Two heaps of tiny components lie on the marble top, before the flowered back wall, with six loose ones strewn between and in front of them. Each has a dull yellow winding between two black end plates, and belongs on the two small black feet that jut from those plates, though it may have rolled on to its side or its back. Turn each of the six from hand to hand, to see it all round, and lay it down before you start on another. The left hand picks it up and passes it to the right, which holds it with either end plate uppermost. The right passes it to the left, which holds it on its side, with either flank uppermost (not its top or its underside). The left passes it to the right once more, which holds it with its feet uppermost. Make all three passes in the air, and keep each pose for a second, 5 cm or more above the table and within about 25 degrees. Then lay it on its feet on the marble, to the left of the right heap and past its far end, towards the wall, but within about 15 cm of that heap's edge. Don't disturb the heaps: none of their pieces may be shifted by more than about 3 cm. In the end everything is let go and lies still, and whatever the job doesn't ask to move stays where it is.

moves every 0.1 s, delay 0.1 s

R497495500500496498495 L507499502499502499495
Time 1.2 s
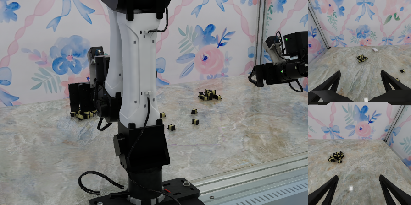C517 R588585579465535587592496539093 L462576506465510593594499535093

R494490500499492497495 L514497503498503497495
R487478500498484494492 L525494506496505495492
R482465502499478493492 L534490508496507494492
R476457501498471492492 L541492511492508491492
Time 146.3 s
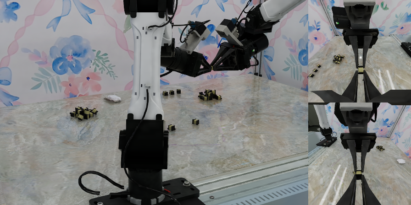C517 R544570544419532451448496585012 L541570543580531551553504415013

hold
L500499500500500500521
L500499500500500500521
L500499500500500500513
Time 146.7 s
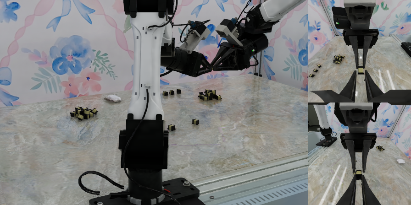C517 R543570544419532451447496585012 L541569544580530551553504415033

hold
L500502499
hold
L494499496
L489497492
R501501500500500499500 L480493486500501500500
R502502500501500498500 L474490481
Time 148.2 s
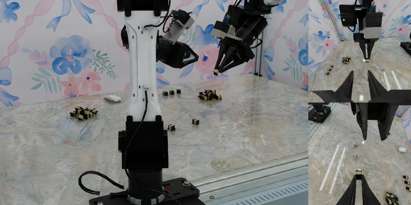C517 R549574545443576469440487579012 L529560541581523554552515416033

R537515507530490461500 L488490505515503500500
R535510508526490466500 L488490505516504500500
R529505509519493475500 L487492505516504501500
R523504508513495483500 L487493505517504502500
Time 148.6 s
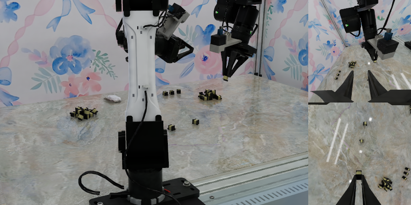C517 R556577545473595486429490569012 L525553543582514556551529419033

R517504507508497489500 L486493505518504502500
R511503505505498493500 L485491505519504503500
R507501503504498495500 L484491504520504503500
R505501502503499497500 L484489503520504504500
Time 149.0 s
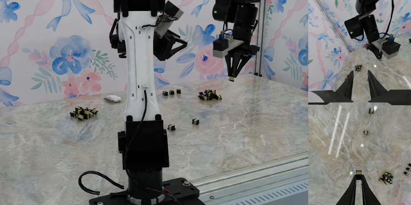C517 R559577546480597490427492568012 L521549544583505556548544424033

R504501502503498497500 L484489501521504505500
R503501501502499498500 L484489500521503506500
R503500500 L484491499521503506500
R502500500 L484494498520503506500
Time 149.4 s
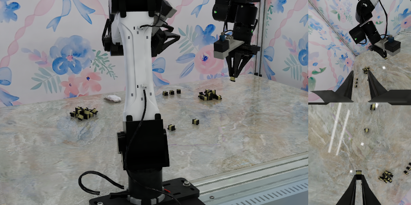C517 R560577547482598492426492567012 L516544544584498554544561435033

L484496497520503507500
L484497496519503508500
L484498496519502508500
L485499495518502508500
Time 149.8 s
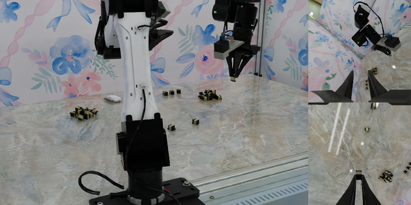C517 R560577547483598492426492567013 L511540542586493551538576448033

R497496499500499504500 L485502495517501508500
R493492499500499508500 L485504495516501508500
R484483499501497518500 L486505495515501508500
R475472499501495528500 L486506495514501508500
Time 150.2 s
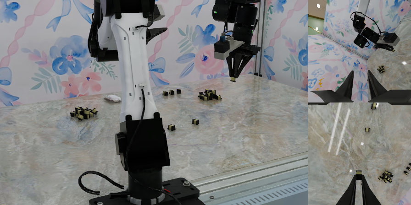C517 R560577546480598491425491566013 L508537540587490548530588463033

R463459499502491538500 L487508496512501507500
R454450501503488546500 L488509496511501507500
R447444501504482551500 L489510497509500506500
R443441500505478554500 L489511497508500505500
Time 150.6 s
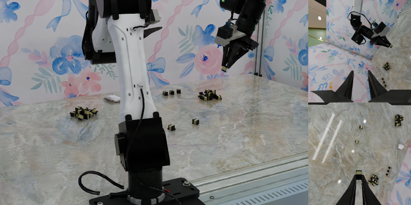C517 R551567545449585490428464559013 L505536538589490545523594476033

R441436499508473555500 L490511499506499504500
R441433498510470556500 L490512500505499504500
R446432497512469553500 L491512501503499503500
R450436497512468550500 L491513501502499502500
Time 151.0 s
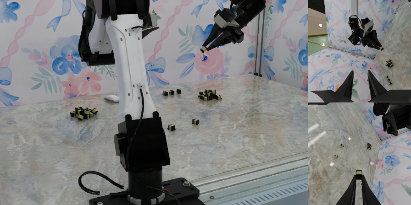C517 R535552545418553478442428539013 L503536536589491544517597485033

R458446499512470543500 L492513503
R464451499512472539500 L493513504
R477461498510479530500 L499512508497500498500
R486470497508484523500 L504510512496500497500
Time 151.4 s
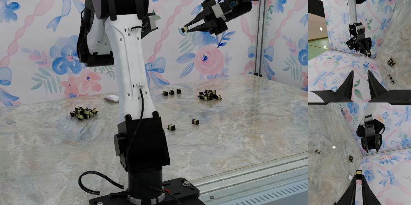C517 R523540546412526462464409520012 L503535535590491544515598490033

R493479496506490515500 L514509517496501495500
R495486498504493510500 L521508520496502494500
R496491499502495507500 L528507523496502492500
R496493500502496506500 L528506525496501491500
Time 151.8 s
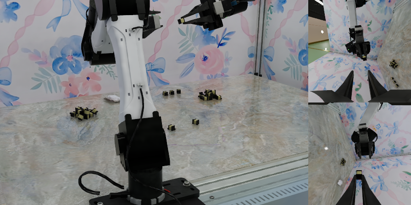C517 R522537545412520457471405515013 L509534538592490539515599492033

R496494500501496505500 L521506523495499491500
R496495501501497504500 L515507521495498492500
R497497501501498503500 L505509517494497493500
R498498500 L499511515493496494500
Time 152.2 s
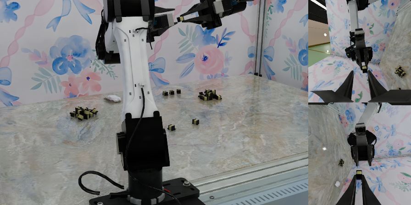C517 R521536545412518455474404513013 L517532540592485536518598494033

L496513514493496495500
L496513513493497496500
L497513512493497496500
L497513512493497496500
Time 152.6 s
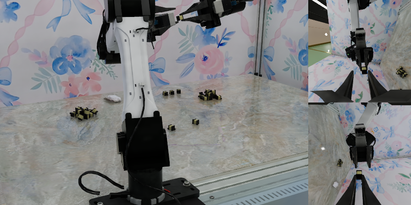C517 R521535545412517455475404512013 L517532541592485537519598494033

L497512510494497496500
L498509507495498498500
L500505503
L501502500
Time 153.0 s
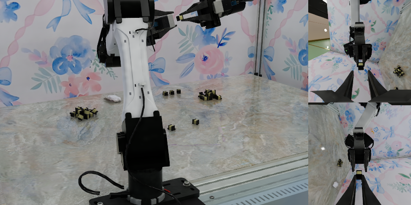C517 R521535545412517455475404512013 L516535544590484540522597489033

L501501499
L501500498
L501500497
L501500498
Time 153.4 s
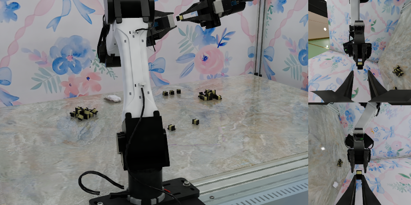C517 R521535545412517455475404512013 L516536544590484541522597488033

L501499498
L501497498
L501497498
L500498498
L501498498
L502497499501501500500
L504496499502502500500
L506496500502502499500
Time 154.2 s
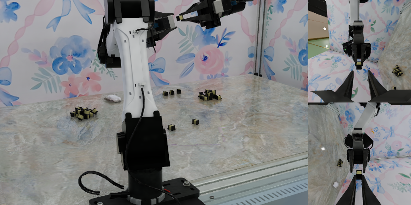C517 R521535545412517455475404513013 L516536544590484540522597488033

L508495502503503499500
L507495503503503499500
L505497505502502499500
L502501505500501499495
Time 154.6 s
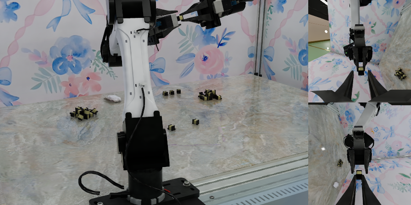C517 R521535545412517455475404513013 L519534544591483537522597491033

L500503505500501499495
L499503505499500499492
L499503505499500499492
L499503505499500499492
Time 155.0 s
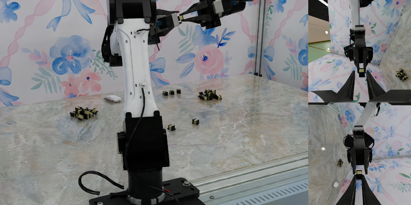C517 R521535545412517455475404513013 L519534544591483537522597491022

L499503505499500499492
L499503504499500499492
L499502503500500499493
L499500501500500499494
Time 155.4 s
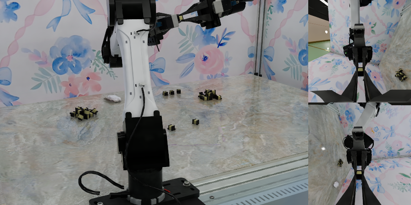C517 R521535545412517455475404513013 L519535545591482537523597490013

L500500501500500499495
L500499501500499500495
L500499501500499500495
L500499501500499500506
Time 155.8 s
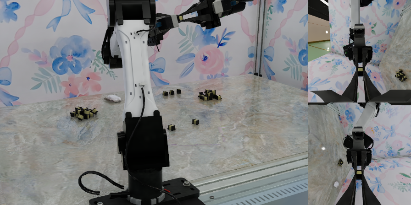C517 R521535546412517455475404513013 L519535545591482536523597489012

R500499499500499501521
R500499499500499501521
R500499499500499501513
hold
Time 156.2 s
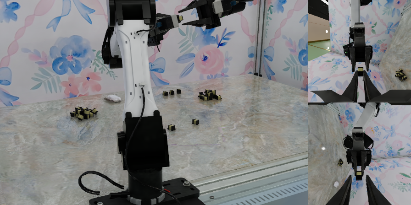C517 R521535546412517455475404513032 L519535545591482537524597489012

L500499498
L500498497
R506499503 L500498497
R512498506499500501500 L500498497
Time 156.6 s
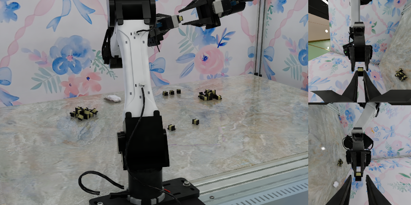C517 R521535545412517455475404512032 L519535546591482538524597489013

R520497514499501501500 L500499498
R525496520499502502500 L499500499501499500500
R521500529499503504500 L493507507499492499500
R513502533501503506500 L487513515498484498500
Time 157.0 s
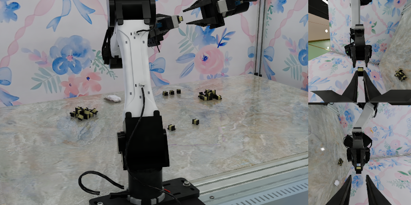C517 R526535551411515456477404515032 L519536546590482539524596489013

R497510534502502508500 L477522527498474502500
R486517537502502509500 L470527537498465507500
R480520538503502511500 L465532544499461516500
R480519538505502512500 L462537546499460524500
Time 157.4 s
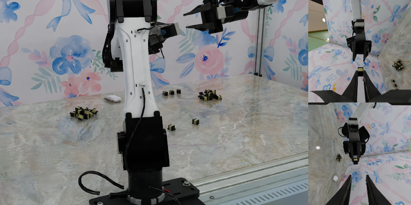C517 R523542561410508457484403515032 L513543553577486562524597492013

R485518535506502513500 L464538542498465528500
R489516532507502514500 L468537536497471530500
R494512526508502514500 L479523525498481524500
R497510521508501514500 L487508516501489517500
